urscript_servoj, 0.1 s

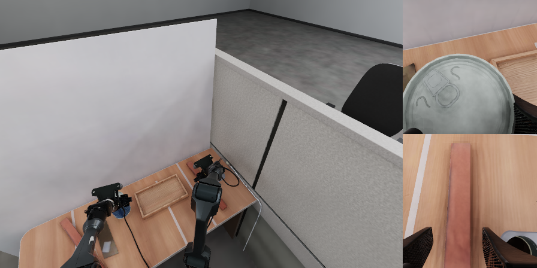R joints -49 111 -67 38 37 -76, 358 -384 59, 52 4 -86, 7 -100 0, 55. L joints -15 89 -55 0 26 -2, 384 73 136, 57 -12 -82, -20 -98 1, 82. Camera -177 -71 973, 63 -36 -69, -49 -87 0
servoj([-0.8561, 1.9288, -1.1710, 0.6675, 0.6441, -1.3263]) # right
rq_move(113) # right
servoj([-0.2627, 1.5451, -0.9679, 0.0081, 0.4617, -0.0320]) # left
rq_move(46) # left

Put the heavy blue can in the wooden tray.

servoj([-0.8492, 1.9251, -1.1699, 0.6639, 0.6415, -1.3189]) # right
servoj([-0.4285, 1.6544, -1.1194, 0.0121, 0.5371, -0.0527]) # left
rq_move(151) # left
